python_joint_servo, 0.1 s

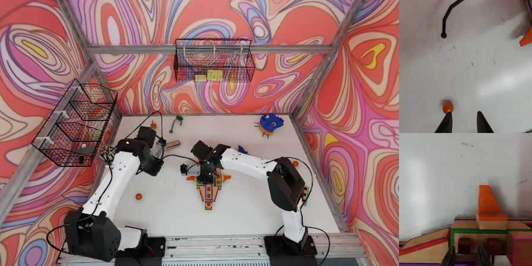R joints 50 117 92 -51 -10 -37, 262 58 73, 1 30 -95, 100 -3 0, 23. L joints -11 77 70 -69 0 16, 267 255 175, 24 -5 -97, -43 -90 -6, 27. Camera -116 69 891, 63 -1 -78, -1 -100 0
right.servo_j([0.870, 2.049, 1.603, -0.882, -0.181, -0.640])
right.gripper.move(0.023)
left.servo_j([-0.184, 1.343, 1.229, -1.206, 0.000, 0.278])
left.gripper.move(0.027)

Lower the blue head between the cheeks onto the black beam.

right.servo_j([0.789, 1.941, 1.601, -0.976, -0.175, -0.584])
